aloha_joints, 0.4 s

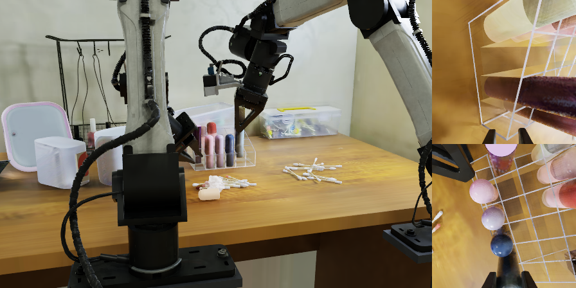R joints 24 124 108 -61 -14 -50, 418 -1 98, 11 31 -94, 96 -26 3, 20. L joints -3 107 54 -5 37 -19, 399 107 37, 40 -62 -68, -7 -75 65, 18. Camera -484 261 292, 94 -22 -25, -22 -97 0
[-0.054, 1.860, 0.951, -0.095, 0.645, -0.339, 0.19, 0.412, 2.159, 1.888, -1.063, -0.239, -0.867, 0.21]

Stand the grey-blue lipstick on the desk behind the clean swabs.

[-0.056, 1.853, 0.943, -0.099, 0.638, -0.336, 0.17, 0.412, 2.073, 1.877, -1.082, -0.245, -0.865, 0.18]
